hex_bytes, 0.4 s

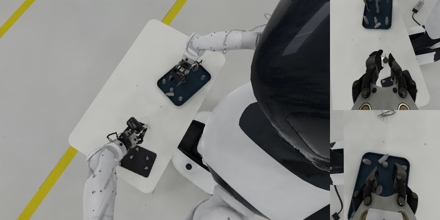R 53 878 321, -46 65 -60, -79 0 61, 40. L -104 773 50, 53 63 57, 72 1 -69, 14. Camera 972, 0 98 18, 100 0 0

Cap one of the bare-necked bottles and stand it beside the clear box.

7048057839C278566FA94800800800800800800FFF
